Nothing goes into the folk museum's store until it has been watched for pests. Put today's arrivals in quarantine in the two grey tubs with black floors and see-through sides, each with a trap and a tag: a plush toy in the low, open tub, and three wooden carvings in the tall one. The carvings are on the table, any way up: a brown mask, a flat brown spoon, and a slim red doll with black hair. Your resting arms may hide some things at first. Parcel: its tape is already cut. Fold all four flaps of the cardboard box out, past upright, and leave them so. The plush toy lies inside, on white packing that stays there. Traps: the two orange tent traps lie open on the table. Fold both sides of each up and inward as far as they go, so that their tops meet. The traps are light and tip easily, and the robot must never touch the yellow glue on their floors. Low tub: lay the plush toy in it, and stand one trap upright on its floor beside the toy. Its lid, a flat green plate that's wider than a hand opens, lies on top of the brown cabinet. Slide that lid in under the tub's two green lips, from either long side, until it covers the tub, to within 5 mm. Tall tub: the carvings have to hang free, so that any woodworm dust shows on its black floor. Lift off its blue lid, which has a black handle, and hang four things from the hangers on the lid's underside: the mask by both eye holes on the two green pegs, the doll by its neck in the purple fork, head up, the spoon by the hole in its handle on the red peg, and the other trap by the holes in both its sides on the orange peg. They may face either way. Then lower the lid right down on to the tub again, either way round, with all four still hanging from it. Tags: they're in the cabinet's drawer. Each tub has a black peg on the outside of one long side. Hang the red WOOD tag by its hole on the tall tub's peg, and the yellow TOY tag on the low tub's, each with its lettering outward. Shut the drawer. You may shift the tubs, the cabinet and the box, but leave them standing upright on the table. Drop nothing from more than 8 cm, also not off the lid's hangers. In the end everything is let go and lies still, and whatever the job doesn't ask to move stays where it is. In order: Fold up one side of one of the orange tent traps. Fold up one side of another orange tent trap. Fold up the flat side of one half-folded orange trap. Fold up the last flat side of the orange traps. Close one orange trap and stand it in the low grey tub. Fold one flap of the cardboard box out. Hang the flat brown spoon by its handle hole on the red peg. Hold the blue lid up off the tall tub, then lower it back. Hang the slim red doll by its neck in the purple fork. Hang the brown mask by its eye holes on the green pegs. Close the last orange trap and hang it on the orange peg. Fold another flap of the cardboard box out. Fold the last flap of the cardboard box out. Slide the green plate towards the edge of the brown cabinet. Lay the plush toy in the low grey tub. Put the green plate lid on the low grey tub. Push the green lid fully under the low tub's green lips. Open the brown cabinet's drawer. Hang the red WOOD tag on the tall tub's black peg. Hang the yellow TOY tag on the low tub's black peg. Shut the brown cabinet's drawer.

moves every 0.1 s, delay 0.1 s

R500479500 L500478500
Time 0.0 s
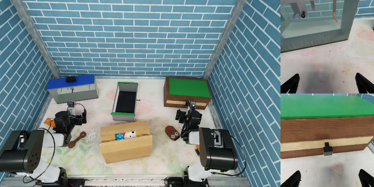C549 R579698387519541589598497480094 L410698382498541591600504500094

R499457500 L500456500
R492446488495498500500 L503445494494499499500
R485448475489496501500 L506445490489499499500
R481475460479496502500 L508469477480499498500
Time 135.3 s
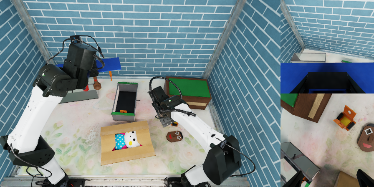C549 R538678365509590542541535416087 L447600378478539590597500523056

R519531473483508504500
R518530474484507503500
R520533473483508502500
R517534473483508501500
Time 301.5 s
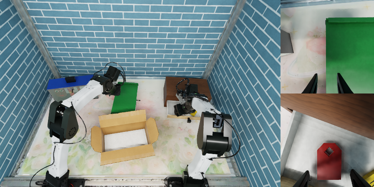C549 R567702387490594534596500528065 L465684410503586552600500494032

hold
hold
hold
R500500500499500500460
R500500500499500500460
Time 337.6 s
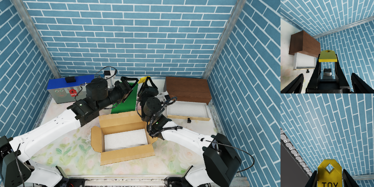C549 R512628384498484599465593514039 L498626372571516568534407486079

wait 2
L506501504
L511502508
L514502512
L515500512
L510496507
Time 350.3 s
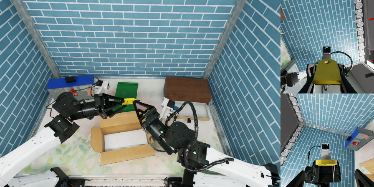C549 R499615336435491576512597522080 L490615338598487516490403478039

R492494503500498504500
R493495504500498504500
R492495505500498503500
R492494506500498503500
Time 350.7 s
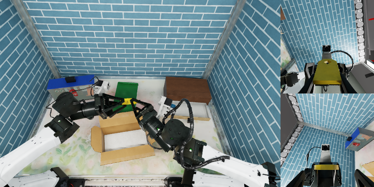C549 R497615338435491576512597522080 L490615338598487516490403478039

R491494505500498503500
R493495503499498503500
R495496500499497504500
R498496499500498504500
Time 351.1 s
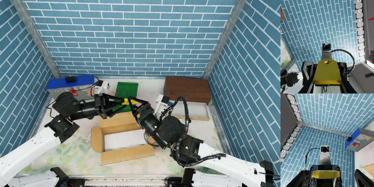C549 R495615340435492576513597522080 L490615338598487516490403478039

R498497499500498504500
R498497499500498503500
R498498499499498503500
hold
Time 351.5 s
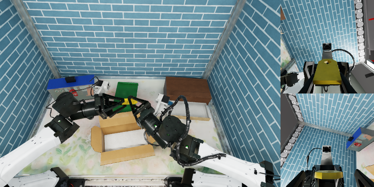C549 R494614340435490575511597522080 L490615338598487516490403478039

hold
hold
hold
R499502501
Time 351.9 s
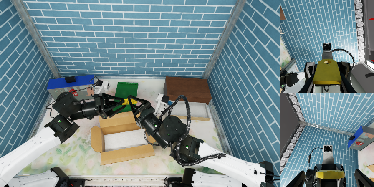C549 R494613340434489574508597521080 L490615338598487516490403478039

R500502501
R500502501
R499503500
R499503500
R499502500
R499502500
R499502500
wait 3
R501501500500501499460
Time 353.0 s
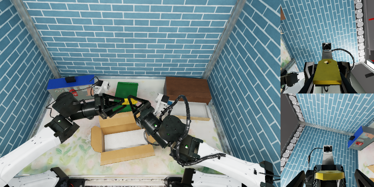C549 R494613340434490574508597521080 L490615338598487516490403478039

R501501500500501499460
R501501501500501499460
R501501501500501499460
R501501501500501499462
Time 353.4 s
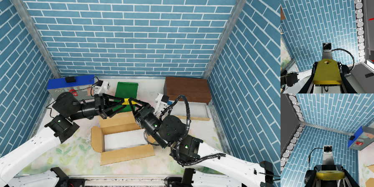C549 R494613340434490574508597521039 L490615338598487516491403478039

R501501501500501499462
R501501501500501499462
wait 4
L500499500500500500517
L500499500500500500517
L492501499500500500515
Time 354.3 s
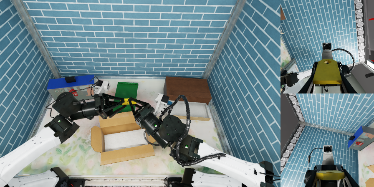C549 R494614340434490575509597521039 L490615338598487516491403478047

L484502498
R499499499 L479504496
R499498499 L481504494
R499498499 L486505493498504501500
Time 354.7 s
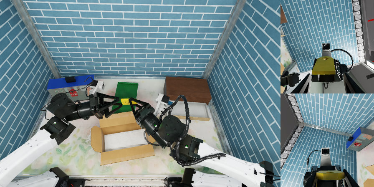C549 R495614341435491575510597521039 L484614338597486519491403476055

R499498499 L490506494498504501500
R499498499 L492506495497504501500
R499498499 L493506495497504501500
R499498499 L493505496497503501500
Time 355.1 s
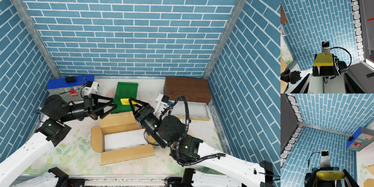C549 R494614341435491575511597521039 L481615337597486518491403476055

R500498499 L493505496497503501500
R500498499 L494506496497503501500
R500498499 L497506497497503501500
R500498499 L499506498497503501500
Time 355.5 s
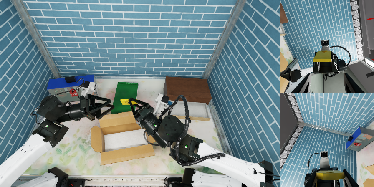C549 R494614341435491575511597521039 L478615337597486518491404475055

R500498499 L501505499497503501500
R500498499 L501505500497502500500
R500498499 L501505500497502500500
R500498499 L501505500496502501500
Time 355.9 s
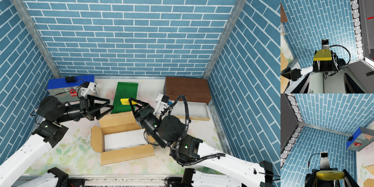C549 R494614341435491575511597521039 L478615336598486517490404475055

R500498499 L501504500497501501500
L501503501
L501503501
L501502501
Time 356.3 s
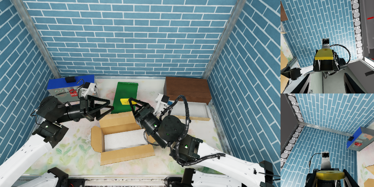C549 R494614341435490575510597521039 L478616336598486516490403477055

L501502501
L501502501
hold
hold
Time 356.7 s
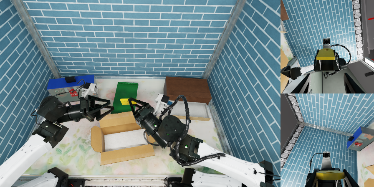C549 R494614340435490575510597521039 L478616336598487516491403478055

hold
hold
hold
L499498501
R495503505502498494490 L496505514504494501521
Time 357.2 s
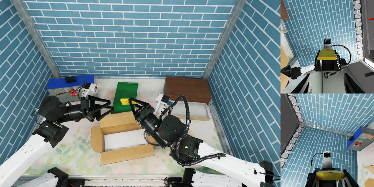C549 R494614340435490575510597521039 L478617336598488516491403479055

R490507510504497488490 L492513526506488502521
R488508513504497485490 L491515531508486503511
R487513516505496481490 L489520535509483504500
R487516516505495479490 L487522537511481506500
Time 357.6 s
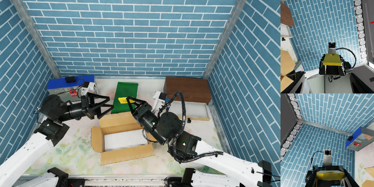C549 R491615343432494573517596524039 L476621344596490525496403475075

R489516514504495480490 L487520533511482505500
R488518514504494479490 L484521534512482507500
R488520515504494477490 L482523534512481508500
R491518515504494479490 L483520531511483507500
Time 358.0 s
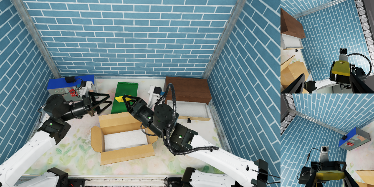C549 R488618348429501570529591529039 L473627352592494538506405470075

R492521516504494478490 L481522530511483509500
R494523517504493478490 L479522531512482510500
R495521515504494480490 L480519527512484509500
R496522516503493479490 L478522527511483510500
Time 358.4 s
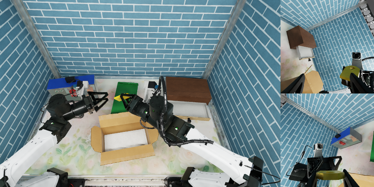C549 R486623354426513566545582534039 L466636362584499554521409466075

R497523517504492478490 L476523527511483512500
R498520516503492481490 L477519524511485511500
R499524518504492480490 L475520524511484512500
R500526517503490479490 L473522524511484514500
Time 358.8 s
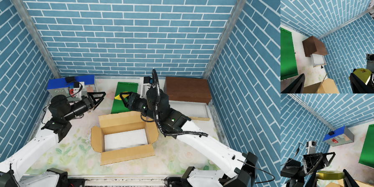C549 R485628358425522562555574539039 L461642369577504564534413465075

R500522516503491481490 L475519520510486513500
R502524517503490481490 L473520520509485514500
R503526517504489480490 L471522519509485515500
R503524515503490482490 L474519517508487514500
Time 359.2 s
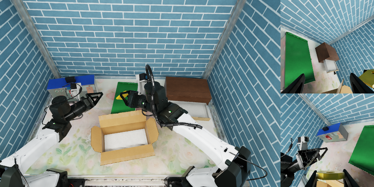C549 R485634365425534557563561547039 L452650376565510575551421467075

R505527518503489482490 L471522516508486515500
R506529518503487481490 L469522516508486517500
R506525516503488483490 L472519513507487515500
R509529517502487483490 L469520513506487517500
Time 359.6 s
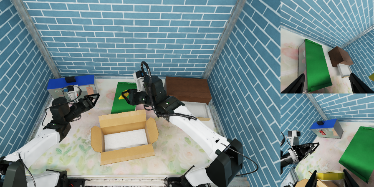C549 R486640371426542552567551554039 L445658380554516582564428471075

R510531517502485482490 L467521512506487518500
R509528514502486484490 L470518510506488516500
R513532516501485484490 L469521508505488518500
R515535515501483483490 L467522507504488519500
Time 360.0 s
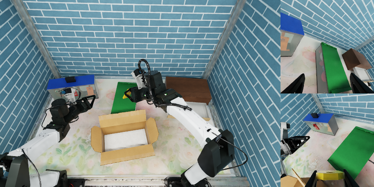C549 R488647378427551546567539563039 L436665383542522588577439479075

R513530512500485486490 L470517506504489517500
R517535512500484485490 L467519505503489518500
R519538510500482485490 L466521504502489520500
R517532509500484487490 L469517503502490518500
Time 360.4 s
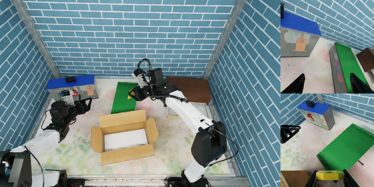C549 R493656385430560537562526574039 L426673385527529592588454489075

R521536509499483487490 L468519501501490518500
R523539507499482486490 L467520499501490519500
R520534505498483488490 L469518499501491518500
R522539505498482488490 L468519497499491519500
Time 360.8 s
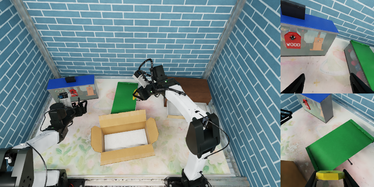C549 R499664391433568531554516583039 L417681384513535593595469498075

R523541505498481488490 L467517496499491520500
R521538503497482490490 L469515496499491518500
R522541504497482491490 L469517494498491518500
R521543503497481492490 L469517493497492519500
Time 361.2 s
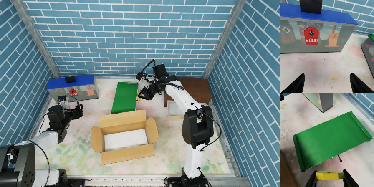C549 R504673396436573525544508589039 L410686383502539592598483506075

R519542503497481493490 L468516492497492518500
R520544504497481494490 L477510494499494514500
R518543502496481495490 L487503497500497509500
R517540500496482496490 L494498499502498506500
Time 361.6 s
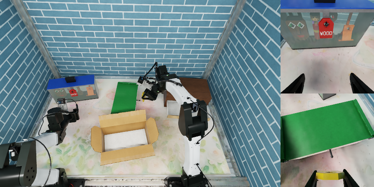C549 R510685403439577517528501596039 L402692381490544589599498512075

R514535496495485497490 L496497500502499504500
R507530492494487499490 L496497500502499503500
R502525490494489500490 L496497500502499502500
R499523490493491501490 L497497500
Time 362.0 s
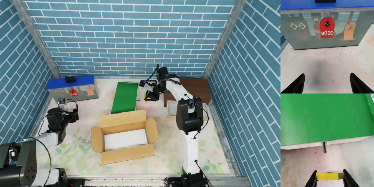C549 R512692406440579513517497599039 L401691381489543590599500512075

R499522489492493500490 L498499499
R499520489491494500490
R499519488491495500490
R499519487491496501490
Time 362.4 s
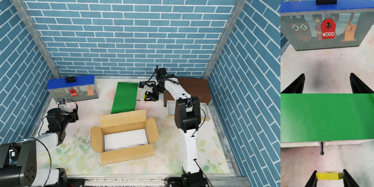C549 R512696408440579511511495599039 L401691381488542590599501513075

R499520486490496501490
R499519486490496501490
R499517486490497501490
R500514484490497501490
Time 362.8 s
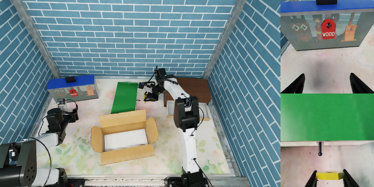C549 R511698409440579510508494599039 L401691381488542590599501513075

R500511484490498501490
R500511484490498501490
R500511483490498501490
R500511484490499500490
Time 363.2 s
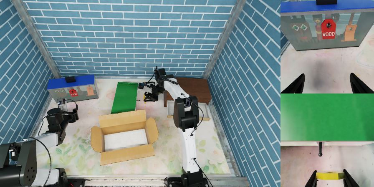C549 R511699408439579508507495600039 L401691381488542590599501513075

R501508487492499500490
R501504491495500500490
R501501495
R501499498
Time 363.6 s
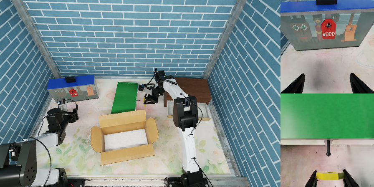C549 R511701405439579502506502600039 L401691381488542590599501513075

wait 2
R497500499
R493500499500501502490
R489500500501501503490
R486499501501501504490
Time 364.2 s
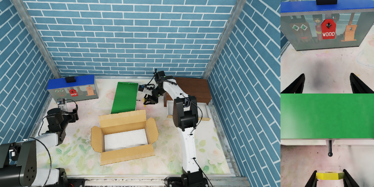C549 R511702404439579501506503600039 L401691381488542590599501513075

R487496503502501504490
R488494505503501504490
R490496504502501503490
R491496504502502502490
